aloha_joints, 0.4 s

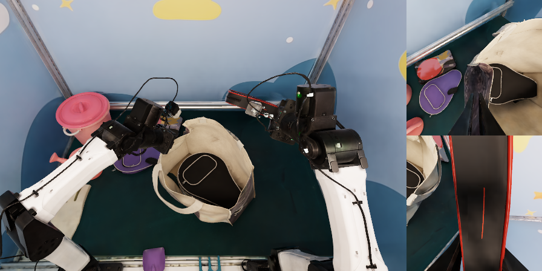R joints 7 72 102 -62 2 -66, 323 -269 430, 85 7 -52, 51 -34 79, 42. L joints -36 93 95 -47 -1 1, 359 43 286, 57 -41 -71, -60 -80 -3, 10. Camera -120 -51 879, 63 -2 -77, -2 -100 1
[-0.630, 1.616, 1.652, -0.828, -0.010, 0.024, 0.11, 0.126, 1.252, 1.785, -1.083, 0.037, -1.151, 0.43]

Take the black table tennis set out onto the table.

[-0.631, 1.618, 1.653, -0.854, -0.009, -0.003, 0.00, -0.019, 1.200, 1.572, -0.727, -0.219, -1.285, 0.32]
